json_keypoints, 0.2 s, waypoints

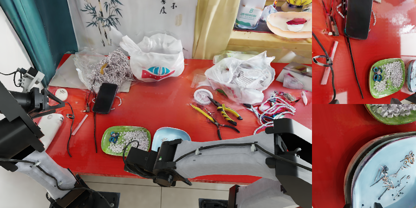R 135 -21 47, 50 -5 -86, 86 -9 51, 23. L 250 348 160, 41 -56 -72, 0 -79 62, 53. Camera -120 3 699, 60 4 -80, 6 -100 0
{"right": {"points": [74.9, -14.3, 150.9, 117.2, -18.9, 36.7, 153.7, -22.8, 58.3]}, "left": {"points": [201.0, 415.1, 246.1, 250.2, 319.0, 182.4, 250.4, 376.2, 137.6]}}

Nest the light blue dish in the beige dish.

{"right": {"points": [74.7, -18.8, 193.6, 96.1, -19.7, 68.5, 168.1, -29.5, 108.3]}, "left": {"points": [201.1, 415.0, 246.1, 250.2, 318.7, 182.4, 250.4, 376.6, 137.3]}}
